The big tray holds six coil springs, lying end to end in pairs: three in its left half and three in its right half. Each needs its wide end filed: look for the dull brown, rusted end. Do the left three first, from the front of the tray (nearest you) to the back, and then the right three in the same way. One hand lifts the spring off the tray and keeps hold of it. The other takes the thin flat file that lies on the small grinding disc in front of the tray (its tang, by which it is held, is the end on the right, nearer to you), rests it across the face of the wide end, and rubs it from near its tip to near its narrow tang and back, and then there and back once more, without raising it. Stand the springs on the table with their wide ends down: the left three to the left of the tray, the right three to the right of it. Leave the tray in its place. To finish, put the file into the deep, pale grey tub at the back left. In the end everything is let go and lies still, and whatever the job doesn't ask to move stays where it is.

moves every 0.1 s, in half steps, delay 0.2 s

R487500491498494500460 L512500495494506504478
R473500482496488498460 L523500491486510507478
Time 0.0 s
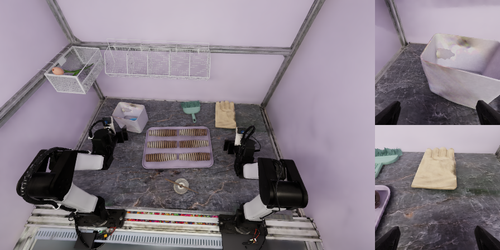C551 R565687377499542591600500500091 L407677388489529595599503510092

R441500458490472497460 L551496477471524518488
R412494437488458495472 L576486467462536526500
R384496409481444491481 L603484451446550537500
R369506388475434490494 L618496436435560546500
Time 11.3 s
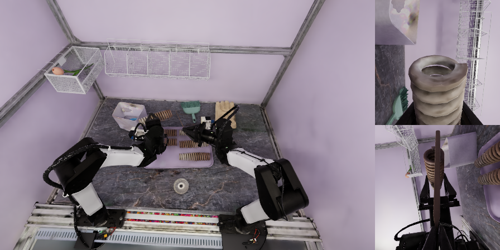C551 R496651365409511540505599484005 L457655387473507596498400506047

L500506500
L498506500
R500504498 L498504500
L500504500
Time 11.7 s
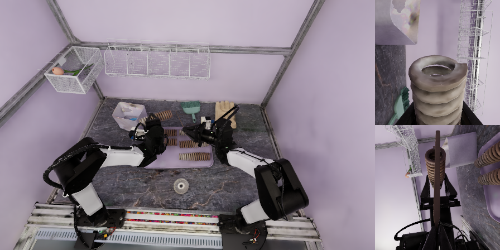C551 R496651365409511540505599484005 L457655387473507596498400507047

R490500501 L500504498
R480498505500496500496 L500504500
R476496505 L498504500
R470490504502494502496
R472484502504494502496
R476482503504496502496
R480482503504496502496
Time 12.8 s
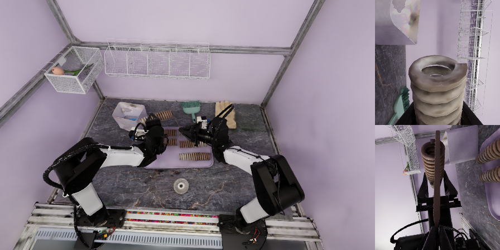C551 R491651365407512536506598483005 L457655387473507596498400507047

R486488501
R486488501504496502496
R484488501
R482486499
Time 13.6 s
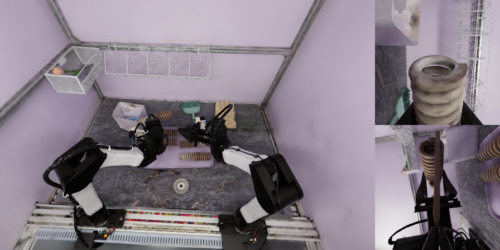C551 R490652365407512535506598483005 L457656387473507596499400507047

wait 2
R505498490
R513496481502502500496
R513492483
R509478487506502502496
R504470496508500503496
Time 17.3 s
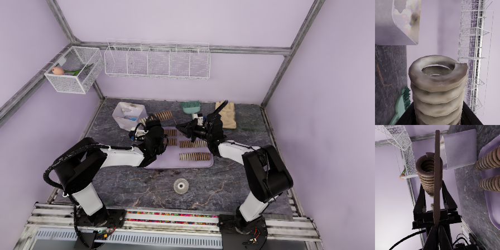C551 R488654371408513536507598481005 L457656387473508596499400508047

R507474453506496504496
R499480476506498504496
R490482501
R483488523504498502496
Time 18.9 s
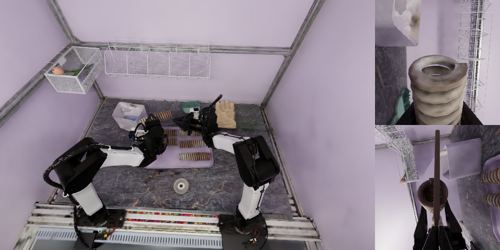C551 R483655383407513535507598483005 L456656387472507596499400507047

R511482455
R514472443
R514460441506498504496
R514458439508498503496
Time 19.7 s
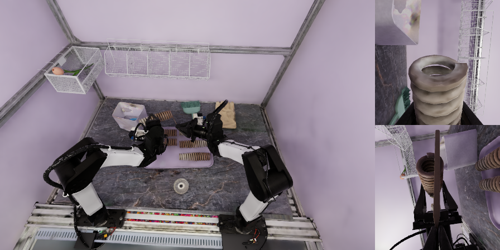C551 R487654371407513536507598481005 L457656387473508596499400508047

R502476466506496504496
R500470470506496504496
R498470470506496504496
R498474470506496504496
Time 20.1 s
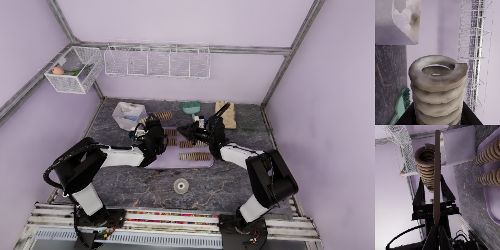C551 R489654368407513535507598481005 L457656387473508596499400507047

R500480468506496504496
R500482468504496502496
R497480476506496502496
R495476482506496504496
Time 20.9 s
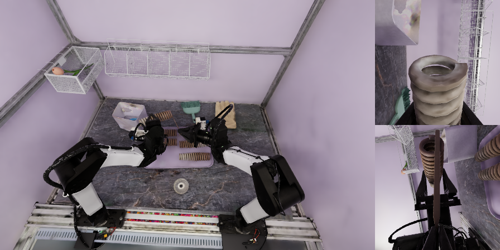C551 R490652364407512535507598483005 L457656387473508596499400507047

R493484486
R493488488
R495494490
R496500492
R496500494
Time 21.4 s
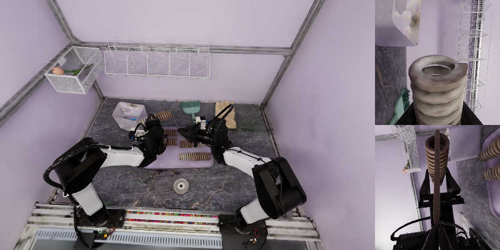C551 R490650363407511536506599485005 L456656387472507596498400507047

R496500494
R496500494
R496500494
R496500496
R498500496
R498500496
R498500496
R498500496
R498500496
R498500496
R498500496
R498500496
R498500496
R498500496
R508500501498502502496
R520502505498506502496
R535500512498510502496
R547498521498514500496
R554496527498518500496 L488502495497496508490
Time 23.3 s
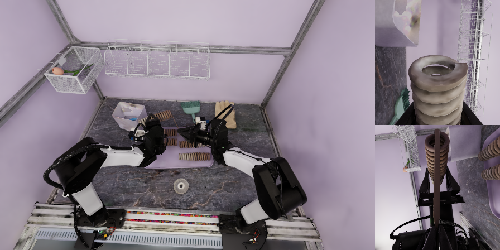C551 R490650362407511535506599485005 L456656387472507596498400507047

R558498530498522500496 L471504486495492518490
R578500537496530500496 L436512468486484539490
R599502544496536500496 L405518452480478557490
R615502551496542500496 L366514436471468576490
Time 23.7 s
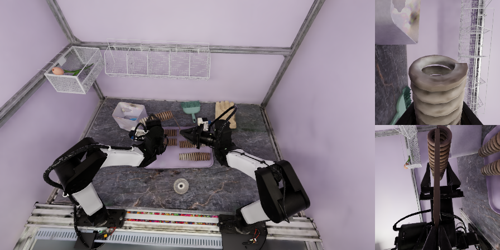C551 R493650360406510533505599486005 L457657386474508596503400509047

R617502551496544500496 L339508430465462588490
R599504546494538498496 L318508437458456595490
R583504543494534498496 L310516442450454601490
R559506538494530498496 L311524458442456602490
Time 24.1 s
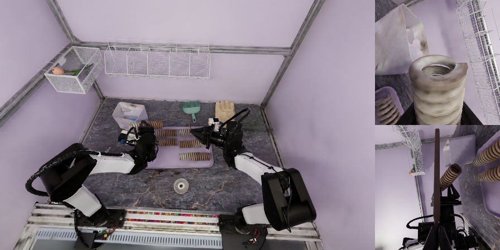C551 R506649362409508541503599486005 L442661378465510593534409523047

R546510535494528498496 L313530466434460602490
R540512534494526498496 L320528481430462597490
R538510536494526498496 L331522493428468591490
R538506538494526498496 L362524501435474574490
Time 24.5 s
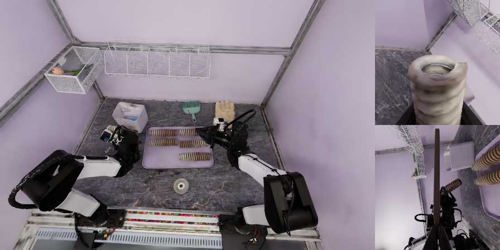C551 R510649363410508543502599486005 L414665374443512581563443553047

R541506540494528498496 L388540503440480564490
R536506536496526498496 L430556500453488545490
R526504528496520498496 L456558497468492532490
R517502521498516498496 L475550490485494519490
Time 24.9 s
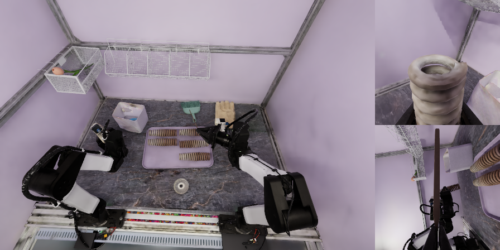C551 R512649364412509546501599484005 L392670376429512569568486572047

R509502515498510498496 L481542485495494510490
R507498510500506498496 L481530481500492506490
R502496506 L481520481502490504490
R500494504 L481512479502490504490
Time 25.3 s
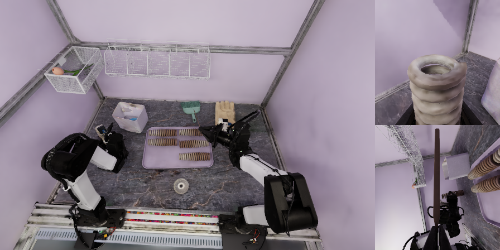C551 R514650366415510552501598482005 L390679378429513569570501572047

R498492502 L481512479502488504490
R498492500 L479510477500488504490
R498492500 L479510477498488504490
R498494500 L481506477496488504490
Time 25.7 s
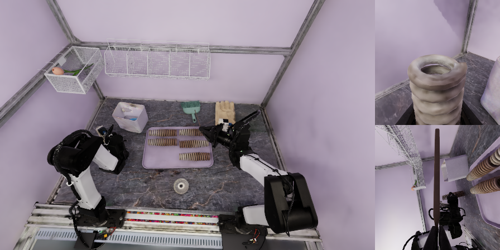C551 R515651367416511553501598481005 L390681378429511570570499571047

R498496500 L480506475496488504490
L478508475496488504490
L478508475496488504490
L481508477496490504490
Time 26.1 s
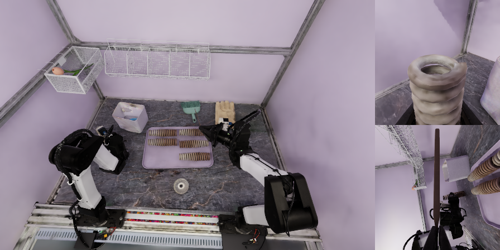C551 R515650367416511553501598482005 L390681378429511570570498571047

L485506483496490502490
L491506489496494502490
L496506494
L498506498
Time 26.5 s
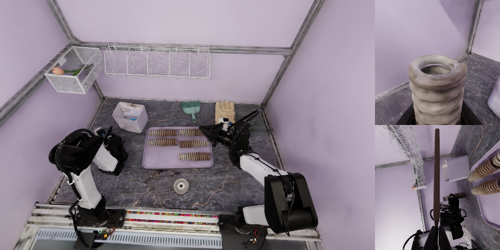C551 R515650367416511553502598483005 L388681376426510567567499574047

L500506500
L500504500
L500504500
L500504500
L500504500
L500504500
L502504500
L500504500
L500504500
L500504500
L502504500
L502504500
L500504500
L500504500
L500504500498500500523
L500504500498500500523
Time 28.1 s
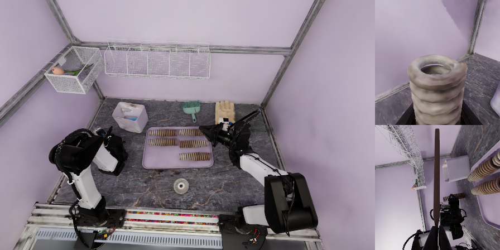C551 R515650367416511553502598483005 L388681375425510566566500575047

L500504500498500500521
L502504500
L502504500
L502504500
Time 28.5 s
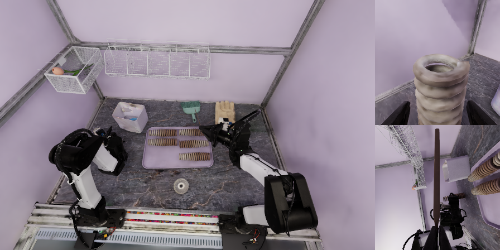C551 R515650367416511553502599483005 L387681375425510566566500575068

hold
L508500496
L513498491
L527490480
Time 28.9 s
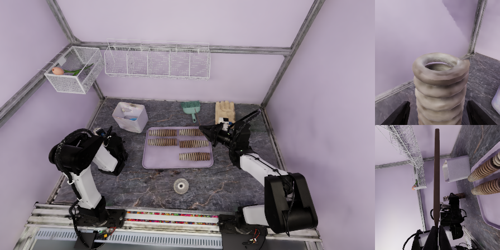C551 R515650367416510553502599483005 L387681375425510565566501575068

L536480470
L552464463498504500500
L558454460494506502500
L570456470475518510500
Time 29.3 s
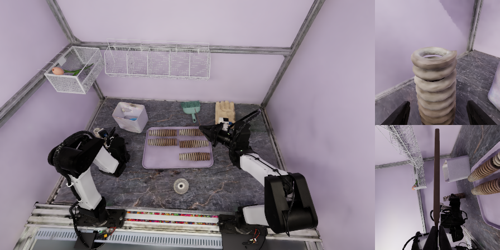C551 R515650367416511553502599483005 L392680373426511567567503574068

L577466477457526517500
L586484493436540526500
L596496504422552533500
L601514508410564538500
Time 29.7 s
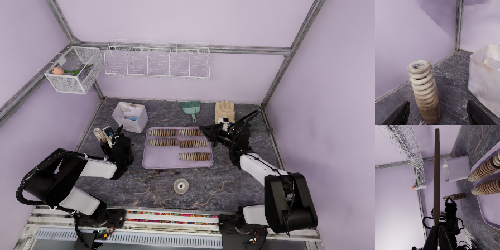C551 R515650367416511553502598483005 L404671370434514574575510565068

L604526501404574540500
L604536494404580540500
L603538488408586536500
L601544484414592529500
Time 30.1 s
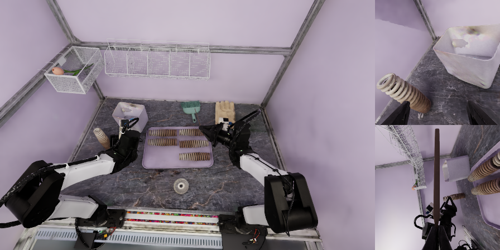C551 R515650367416511553502598483005 L420669372454534582586541531068

L599544482417596521500
L597550480423600513500
L593554482424604507500
L583558483430608498500
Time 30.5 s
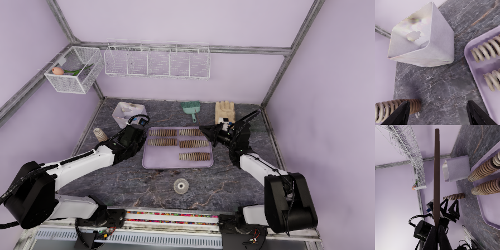C551 R515650367416511553502598483005 L435674372482562576580554475068

L581554483435610490500
L577544485444612475500
L575534489450614463500
L565520490459606454500
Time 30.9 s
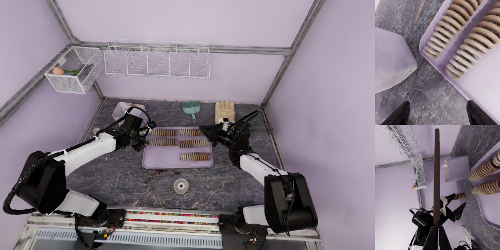C551 R515650367416511553502598483005 L444682371511585551557537426068

L560508490465598450500
L553496483475578453500
L547488479481562459500
L536486474488540469500
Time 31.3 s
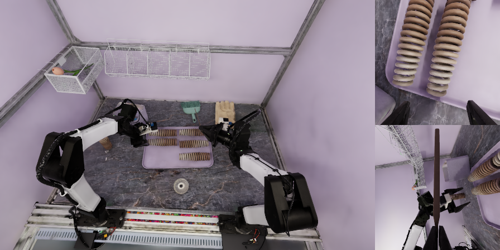C551 R515650367416511553502598483005 L449688374541589520522512403068

L529484476493526476500
L521486483495514484500
L515488489495508488500
L513488491495506488500
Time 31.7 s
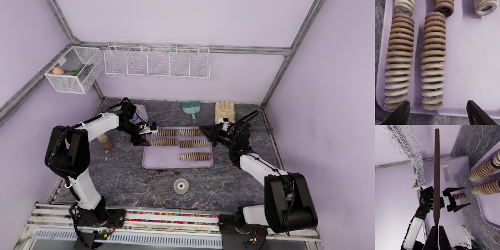C551 R515650367416511553502598483005 L452688372553584507504506400068

L514488493495504490500
L510490495496504492500
L506496498498502494500
hold
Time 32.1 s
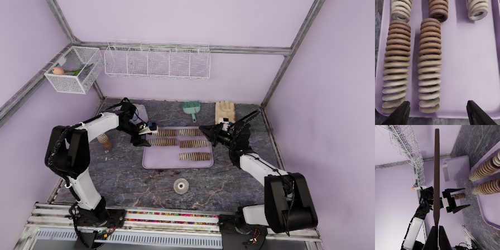C551 R515650367416511553502598483005 L454686371556583505502505400068

hold
hold
L500504498
L498504498
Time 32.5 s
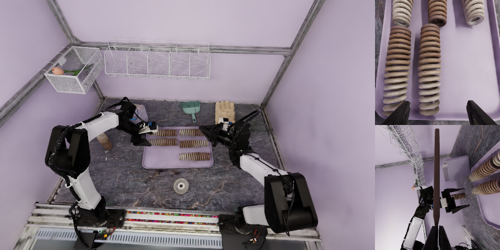C551 R515650367416511553502598483005 L454685371558581504501504400068

hold
hold
hold
hold
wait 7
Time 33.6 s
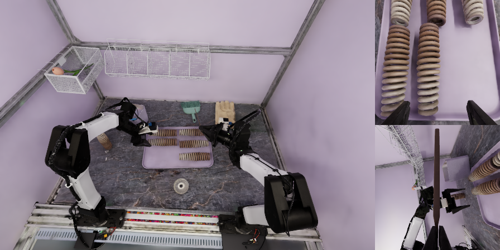C551 R515650367416511553502598483005 L454686371558581504501504400068

L504506504502500502500
L506510508506500502500
L517522513510500501500
L525532520516500501500
L536542530518498501500
L544548533518498501500
L544546535516498501500
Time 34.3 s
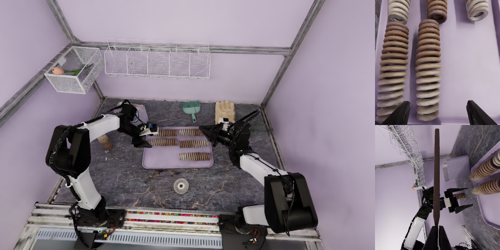C551 R515650367416511553502598483005 L455690371558581506501506400068

L540542534512496501500
L534532530510496499500
L530524526510496499500
L523516519508496500500
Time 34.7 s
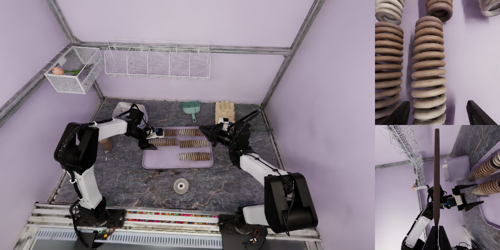C551 R515650367416511553502598483005 L461698373557581508500510401068

L517508515506496500500
L513504513506496500500
L509500511
L509500509
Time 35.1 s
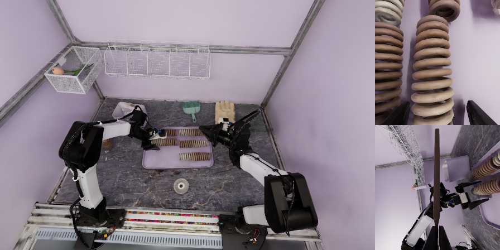C551 R515650367416511553502598483005 L463701375558581510500512401068

L508500507
L508500505
L506500506
L504500504
